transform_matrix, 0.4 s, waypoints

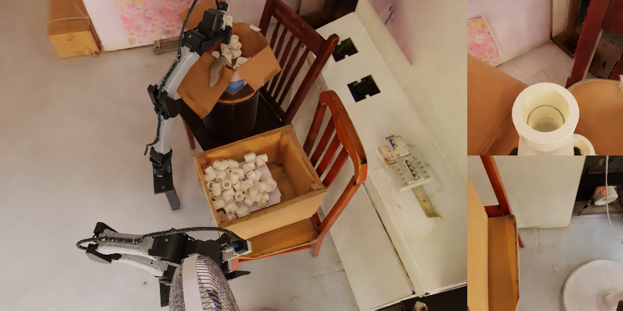R 269 -280 308, 85 -3 -53, -4 -100 0, 93. L 358 601 433, 48 77 -42, 85 -53 -1, 32. Camera 194 -527 1348, 9 50 -86, 99 -17 0
right matrix: 0.533 -0.037 0.845 0.269 -0.017 -0.999 -0.033 -0.280 0.846 0.003 -0.533 0.308; gripper: 0.093
left matrix: 0.229 0.846 0.481 0.358 0.349 -0.533 0.771 0.601 0.909 -0.009 -0.417 0.433; gripper: 0.032

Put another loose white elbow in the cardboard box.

right matrix: 0.532 -0.037 0.846 0.269 -0.017 -0.999 -0.033 -0.280 0.846 0.003 -0.533 0.308
left matrix: 0.266 0.847 0.460 0.363 0.417 -0.532 0.737 0.603 0.869 -0.004 -0.494 0.403; gripper: 0.030
